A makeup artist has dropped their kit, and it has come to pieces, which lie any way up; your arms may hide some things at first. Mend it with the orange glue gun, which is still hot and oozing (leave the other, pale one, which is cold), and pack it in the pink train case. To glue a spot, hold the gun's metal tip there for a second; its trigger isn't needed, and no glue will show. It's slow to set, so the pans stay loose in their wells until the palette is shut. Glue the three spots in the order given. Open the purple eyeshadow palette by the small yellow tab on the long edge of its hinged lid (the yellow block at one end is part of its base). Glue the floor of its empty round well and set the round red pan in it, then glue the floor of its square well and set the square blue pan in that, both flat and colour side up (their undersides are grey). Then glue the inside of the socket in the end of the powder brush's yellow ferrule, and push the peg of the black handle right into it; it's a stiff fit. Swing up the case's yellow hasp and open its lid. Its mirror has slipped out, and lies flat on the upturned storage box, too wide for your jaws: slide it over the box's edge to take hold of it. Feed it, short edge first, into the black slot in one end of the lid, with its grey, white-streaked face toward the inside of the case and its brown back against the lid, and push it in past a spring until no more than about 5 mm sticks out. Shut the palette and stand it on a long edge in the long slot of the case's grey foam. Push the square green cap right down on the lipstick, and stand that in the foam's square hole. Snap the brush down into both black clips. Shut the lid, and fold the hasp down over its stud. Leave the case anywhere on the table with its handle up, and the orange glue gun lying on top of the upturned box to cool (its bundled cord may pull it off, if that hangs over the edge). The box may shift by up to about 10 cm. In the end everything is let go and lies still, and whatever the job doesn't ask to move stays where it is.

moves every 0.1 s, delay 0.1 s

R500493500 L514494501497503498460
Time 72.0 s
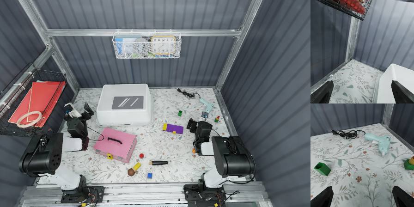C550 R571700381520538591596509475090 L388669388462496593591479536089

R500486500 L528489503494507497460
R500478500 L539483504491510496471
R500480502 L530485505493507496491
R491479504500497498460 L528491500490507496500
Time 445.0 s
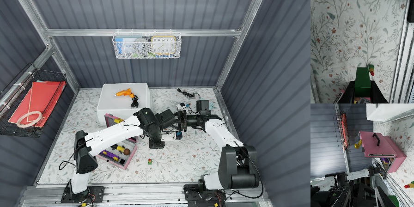C550 R515660353401514508514599492036 L507676328518598505502504400021

L465525482497504513490
L469520484497503512490
L474517488498503509490
L477515490498502507490
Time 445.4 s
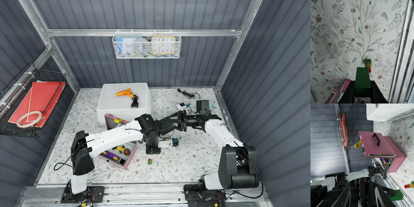C550 R515660353401514508514599492036 L501684324509600502498502400021

L478513491498502506490
L480510492499501506490
L482507492499501505490
L482505493499501505490
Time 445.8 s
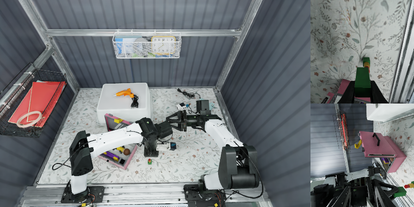C550 R515660353401514508514599492036 L498689323505600501497501400021

L482505492499501505490
L482503493499501505490
L483504493499500505490
L485505494499500504490
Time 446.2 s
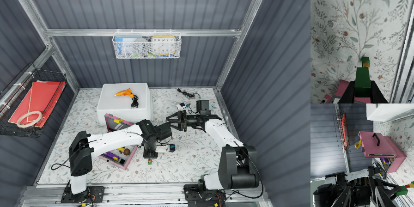C550 R515660353401514508514599492036 L497691323504600501496501400021

L485503494499500504490
L485500494499500504490
L486498495499500504490
L485497494498500504490
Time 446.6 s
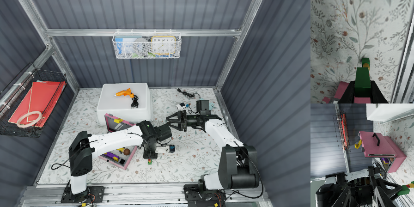C550 R515660353401514508514599492036 L497693323504600501496501400021

L485498494498500504490
L485497494498500504490
L486498494498500504490
L488499495498500504490
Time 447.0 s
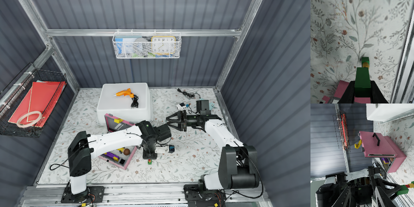C550 R515660353401514508514599492036 L496692322504600501496501400021

L491500497499500503490
L495501499
L497501500
hold
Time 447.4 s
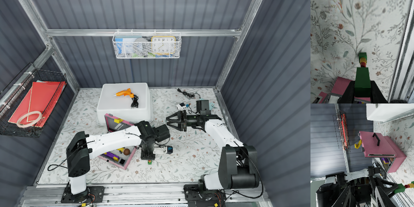C550 R515660353401514508514599492036 L493692321501600499496499400021

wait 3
L500502500500495500490
L500505499500491499490
L500506499500491499490
L502505500501493499490
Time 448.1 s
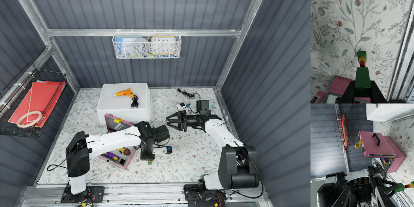C550 R515660353401514508514599491036 L492693320499600499500499400021

L505502502501496498490
L506502502501497497490
L505502502501498498490
L505501502501498498490
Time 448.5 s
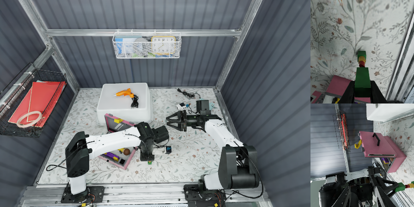C550 R515660353401514508514599491036 L492694320500600499502499400021

L505500502501498498490
L505500502501498498490
L504500501
L503500501
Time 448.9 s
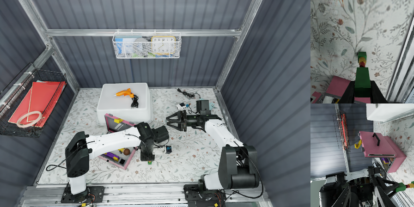C550 R515660353401514508514599491036 L492694321501600500503500400021

L502500500
hold
hold
hold
